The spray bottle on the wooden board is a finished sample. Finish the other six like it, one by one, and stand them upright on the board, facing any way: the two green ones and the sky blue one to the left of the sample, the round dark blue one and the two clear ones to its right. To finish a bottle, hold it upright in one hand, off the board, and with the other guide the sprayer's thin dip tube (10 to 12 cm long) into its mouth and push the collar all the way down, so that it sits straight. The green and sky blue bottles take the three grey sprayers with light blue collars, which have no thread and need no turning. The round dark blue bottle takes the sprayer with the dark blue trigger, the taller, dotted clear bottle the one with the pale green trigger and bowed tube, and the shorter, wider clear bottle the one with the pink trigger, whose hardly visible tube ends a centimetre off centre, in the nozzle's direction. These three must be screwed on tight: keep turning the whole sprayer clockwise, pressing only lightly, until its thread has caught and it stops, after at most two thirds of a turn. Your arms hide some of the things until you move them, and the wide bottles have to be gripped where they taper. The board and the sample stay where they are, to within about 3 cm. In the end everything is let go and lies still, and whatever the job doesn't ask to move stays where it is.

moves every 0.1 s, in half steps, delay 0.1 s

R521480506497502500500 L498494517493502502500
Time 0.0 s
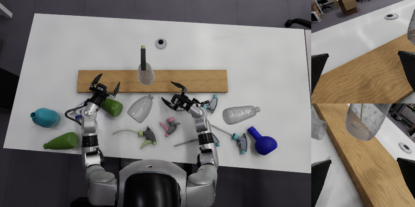C579 R512700308428528563552461576078e551683233 L448691317535526590589520460078e438681232

R542460514 L497486535486502503500
R559442522496504502500 L493486548479502502500
R539452517 L491498530482500502500
R544458514496506502500 L490502523482498502500
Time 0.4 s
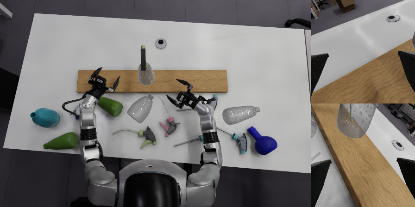C579 R518695310429531563552462577078e554680234 L448687324536532588588519457078e437677239

R553456514493508499500 L488494525480498504500
R572446520491510497500 L486482533477498504500
R547460514494508500500 L487494520483498503500
R553470511490512499500 L483500512480496504500
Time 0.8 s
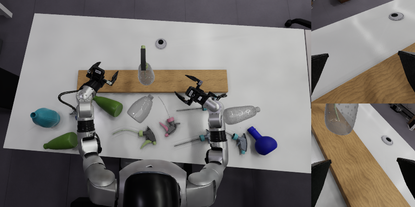C579 R527689312432535565554465576078e558677236 L447684329535541584588515456078e437671246

R565478509484518494500 L481492512479496505500
R575476510484520491500 L478484515479494505500
R577482508481524488478 L469490507476492508500
R582488505480526487478 L463490499473490508500
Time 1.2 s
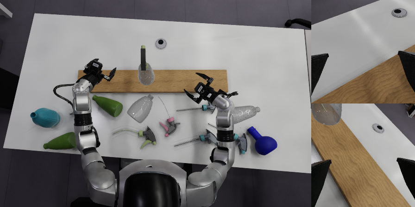C579 R538686313440544567560469574073e562673237 L445682331533550580589512456078e437665251

R565492506484520488487 L466490498479492508500
R568496503484522485500 L460494490478490509500
R579500500481526482500 L451492485476488511500
R565502498484522485500 L460490487483490509500
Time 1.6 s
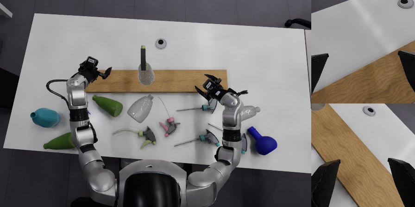C579 R548685313452556568566472570056e565668238 L440680330528562574590510458078e436659254

R565502495485522484500 L455492483481488509500
R575504493481524479500 L445490477479488511500
R565498495487520482500 L450488481483488509500
R568502489484520482500 L448494476483488509500
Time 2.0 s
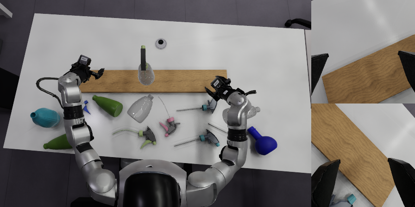C579 R559686312467567566571472564056e568664238 L433678327520571568592510462078e434653255

R576502483484522479500 L441494473481486509500
R570498486485520481500 L444490475485486510500
R570498480487520482500 L444494472483484509500
R575498475485522481500 L441492467485484508500
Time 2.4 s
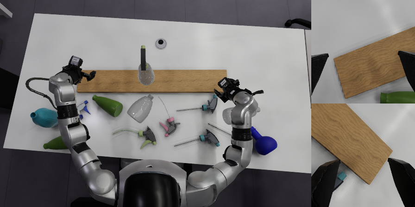C579 R568687309480576562574470560056e570660238 L425677323513578562594510467078e433649255

R575496475486520479500 L441490470486484509500
R575496469485520481500 L444490467488482508500
R579494464484520482500 L448490465486482506500
R583492460484520482500 L443486461486480506500
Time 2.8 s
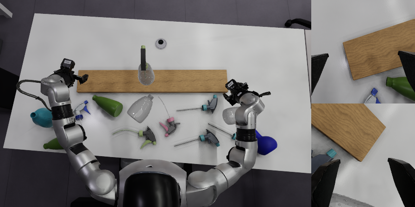C579 R579688304494583555576468556056e572657237 L417676318506583556596511473078e431646254

R579494453482520484500 L450486459486482503500
R579492448482518484500 L453488456485482502500
R578494442480518484500 L456486454485482502500
R557494460487514488500 L468490467489486503500
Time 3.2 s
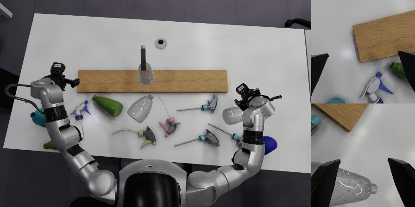C579 R591688297507589545578467553056e574653235 L410674311501587549598510481078e429643252

R551496454484512491500 L472488463487486502500
R553498443481514494500 L476484458487488499500
R564496431477516492500 L470482450484486499500
R554498424472514498500 L474484443482484499500
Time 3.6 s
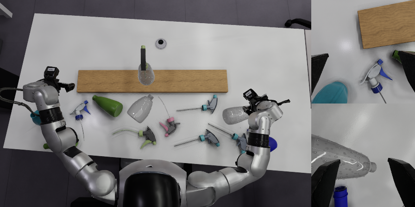C579 R599688288513593534580470551056e575650232 L406673305499591542599508487078e427640251

R546500418467512500500 L476482437479484497500
R538500429472510501500 L480486446483486498500
R529500431472510504500 L484486447483486498500
R523498434473510505500 L487488447484486496500
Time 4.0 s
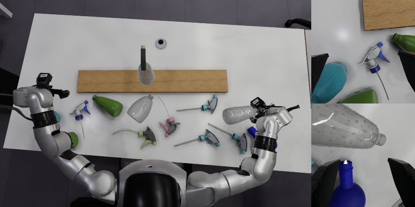C579 R604689277513598517583480552056e576647230 L403670296499595532600504493078e425637248

R523494437475510504500 L487490447484484496500
R518494457485508502500e503474494 L489492465489488498500e492476482
R516496463486506501500e501476496 L492494482494492500500e498476490
R510498466487506505500 L497500492
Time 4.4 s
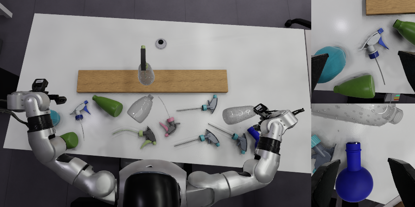C579 R606689268511599503584489553056e577645229 L402668289499597525600502498078e423635245

R511502464486506503500 L493506490
R512494470490508502500 L494500497
R513492474493508502500 L491496497
R512494475493508502500 L491498497
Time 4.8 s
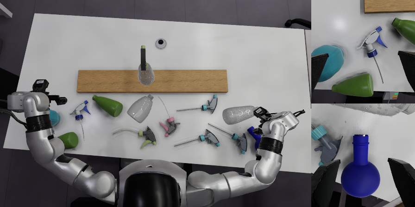C579 R606690264507600496585496553056e577644229 L402669288500597523600501498078e423633244

R513494474492506500500 L496498499
R512494475492506500500e500482497 Le501486496
R513492480494506497500e499480499 Le501484496
R512494484497508500500 L504504498
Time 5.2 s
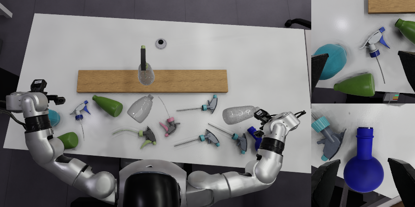C579 R606690262506599491585500553056e577643229 L401668288498597524600502500078e423633244

R511498485499506499500 L500508497
R511494494
R510494495
R511492494
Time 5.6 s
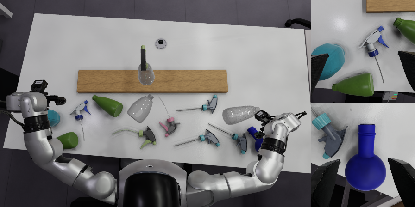C579 R607691260505599489585501552056e577641229 L401669288499597523600502500078e423632244

R510494495
R506496497
hold
hold
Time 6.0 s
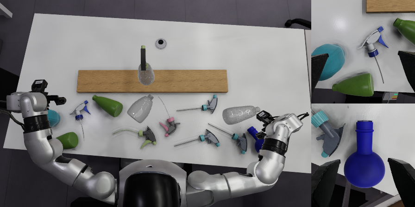C579 R608690260506599490586500550056e577641229 L402669288499597523600501500078e423631244

hold
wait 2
L495528493494500495500
L491558486490498490500
L491572483488496486500
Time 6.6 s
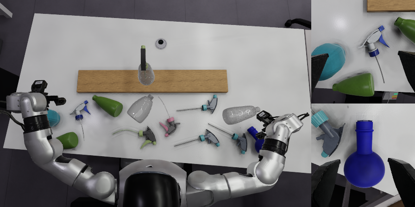C579 R608690260506599490586500550056e577641229 L401671287499598521600501500078e423632244

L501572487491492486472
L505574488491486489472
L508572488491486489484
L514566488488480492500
